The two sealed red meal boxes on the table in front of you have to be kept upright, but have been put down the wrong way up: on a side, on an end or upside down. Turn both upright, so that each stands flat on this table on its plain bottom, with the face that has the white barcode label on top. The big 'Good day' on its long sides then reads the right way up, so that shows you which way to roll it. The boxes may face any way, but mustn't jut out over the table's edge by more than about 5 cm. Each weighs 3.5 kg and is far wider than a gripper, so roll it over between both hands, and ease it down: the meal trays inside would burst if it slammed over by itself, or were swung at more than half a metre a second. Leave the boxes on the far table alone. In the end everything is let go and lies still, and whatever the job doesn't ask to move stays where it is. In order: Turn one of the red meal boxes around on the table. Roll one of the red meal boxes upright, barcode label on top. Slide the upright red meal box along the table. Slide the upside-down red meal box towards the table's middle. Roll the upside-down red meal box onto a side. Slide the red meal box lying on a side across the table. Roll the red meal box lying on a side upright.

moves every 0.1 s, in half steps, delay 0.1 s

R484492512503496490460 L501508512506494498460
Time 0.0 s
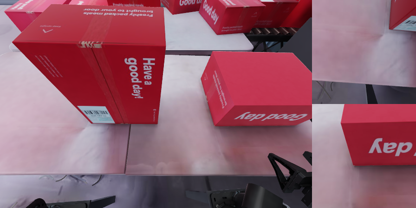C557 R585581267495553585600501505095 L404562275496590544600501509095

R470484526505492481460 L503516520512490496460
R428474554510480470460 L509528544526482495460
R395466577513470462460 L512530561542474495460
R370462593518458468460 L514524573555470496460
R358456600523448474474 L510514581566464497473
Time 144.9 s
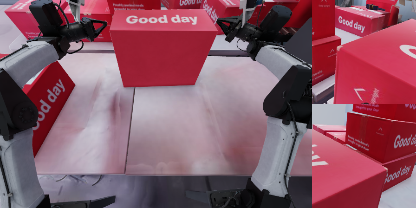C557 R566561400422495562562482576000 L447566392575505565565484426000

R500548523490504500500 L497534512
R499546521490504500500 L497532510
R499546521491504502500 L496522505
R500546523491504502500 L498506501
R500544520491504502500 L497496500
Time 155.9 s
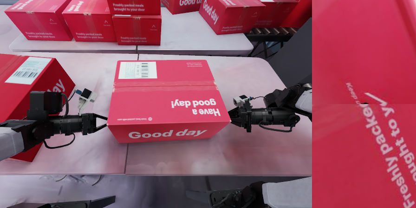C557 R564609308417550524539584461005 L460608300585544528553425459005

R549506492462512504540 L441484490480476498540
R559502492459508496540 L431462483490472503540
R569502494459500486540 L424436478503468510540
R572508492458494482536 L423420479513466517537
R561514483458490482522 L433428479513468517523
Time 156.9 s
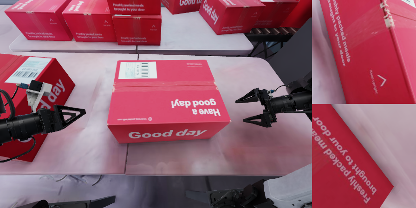C557 R588610314432571517553564445094 L437593300565551557571433478094

R493508475479494509500 L497492490
R493506478482496509500 L498492491
R491504479483496511500 L501490492
R491504479485496509500 L501490492
R491504479485496509500 L501490492
R491504479485496509500 L501490492
R492504481485496509500 L501490492
R491504479485496509500 L501490492
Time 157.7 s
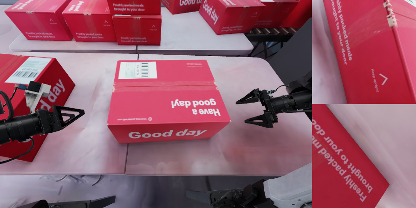C557 R588610313432572514555562444094 L436593299564551557571433480094

R494502482485498509500 L501492494
R492500483486498508500 L499498496
R493500485488498507500
R493502485489498509500
R493502485489498509500
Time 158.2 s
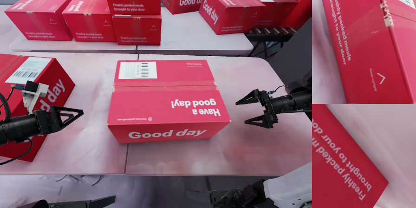C557 R588611312432572512555562444094 L436592299564551558572433479094

R493502485489498509500
R492502486488498507500
R492502486486498508500
R493500488491498507500
R494498489492498506500
R494498489492498506500
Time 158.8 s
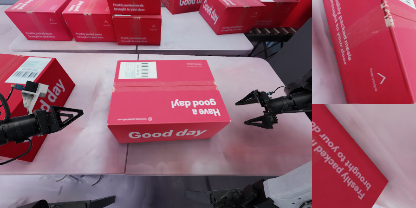C557 R588611312431571511554562443094 L436592298564551558572433480094

R494498489492500506500
R494498489491500505500
R494498489492500506500
R494498489492500506500
R494498489492500506500
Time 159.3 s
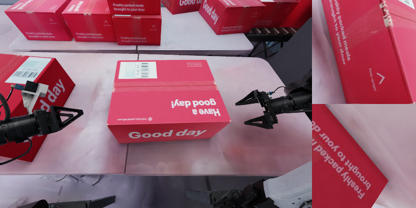C557 R588611312431571511554562443094 L436591298564550558571433479094

R494498489491500505500
R494498489492500506500
R494498492494500505500
R495500494494500505500
R495500494495500504500
R495500494495500504500
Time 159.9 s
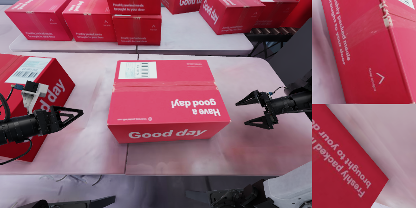C557 R588611311430571510554561442094 L436591298564550558571433479094

R495500494495500504500
R495500494495500504500
R495500494495500504500
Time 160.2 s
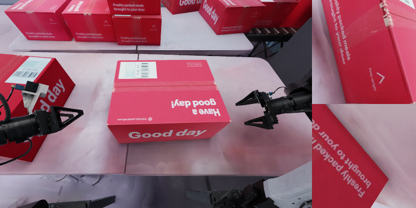C557 R588611311430571510554561442094 L436592298564550558571433479094

done
